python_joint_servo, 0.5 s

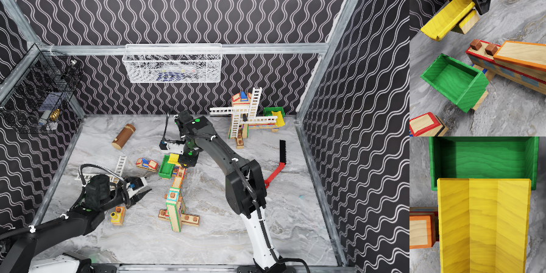R joints 33 128 121 -72 -11 -46, 388 -20 127, 6 27 -96, 98 -18 1, 43. L joints -10 73 19 26 30 40, 293 129 111, 59 -69 -41, -80 -47 -37, 46. Camera -101 -108 914, 62 1 -79, 1 -100 -1
right.servo_j([0.574, 2.227, 2.117, -1.251, -0.187, -0.803])
right.gripper.move(0.043)
left.servo_j([-0.183, 1.272, 0.326, 0.462, 0.524, 0.690])
left.gripper.move(0.046)

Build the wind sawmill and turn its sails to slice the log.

right.servo_j([0.567, 2.251, 2.134, -1.271, -0.182, -0.807])
right.gripper.move(0.000)
